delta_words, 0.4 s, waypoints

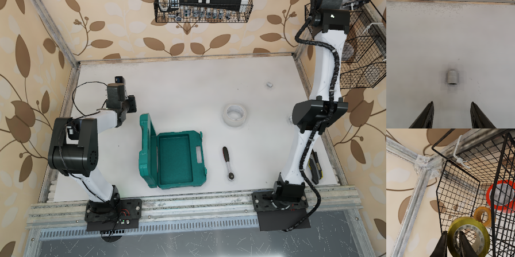R 451 497 748, 49 38 79, 33 75 -57, 14. L -284 837 603, -7 66 75, 99 0 10, 44. Camera 917, 0 87 49, 100 0 0

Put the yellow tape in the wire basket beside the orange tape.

R right 2 down 18 away 8 tipnear 2 tipleft 2 open 13 L right 0 open 1
